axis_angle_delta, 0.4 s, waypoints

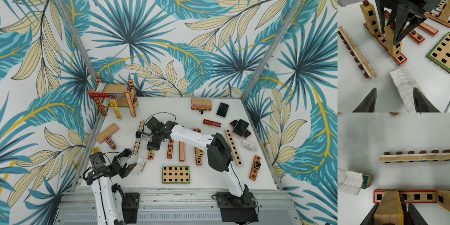R 273 164 97, 5 48 -88, 99 -11 -1, 42. L 174 251 110, 58 -57 -58, -71 -71 -1, 53. Camera -114 65 896, 62 -2 -78, -1 -100 2

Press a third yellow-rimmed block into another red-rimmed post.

right rotation: 0.98 -0.21 -0.05 0.5; gripper: 6.4
left position: 0.0 -0.1 0.0; rotation: -0.92 0.39 0.03 0.3; gripper: 5.4
